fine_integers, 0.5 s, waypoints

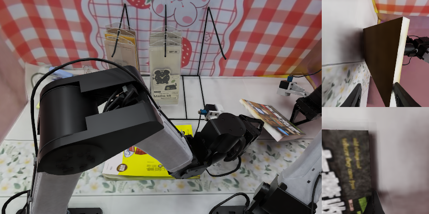R 278 -435 13, -14 32 -94, 39 -85 -35, 0. L 205 -258 95, 49 -83 -26, 13 -22 97, 49. Camera -81 0 551, 62 -2 -78, -2 -100 1
27843,-43546,1326,-27278,-5996,960,0,20530,-25754,9546,17797,4880,3684,4876

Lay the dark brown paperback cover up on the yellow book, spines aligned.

26395,-40789,1226,-26043,-5852,1589,0,23145,-30814,14761,16545,4294,3835,6228
